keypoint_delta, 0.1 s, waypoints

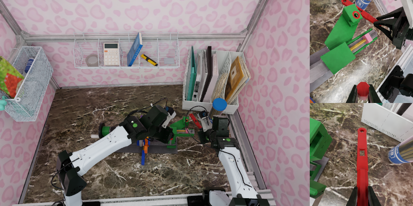R 241 835 414, -14 76 63, 94 -10 33, 16. L 72 751 348, 61 77 20, 71 -42 -56, 15. Camera 979, 0 82 57, 100 0 0

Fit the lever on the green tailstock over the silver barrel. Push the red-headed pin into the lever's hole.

R471456482552486526524490506 L509475526509478534535462522
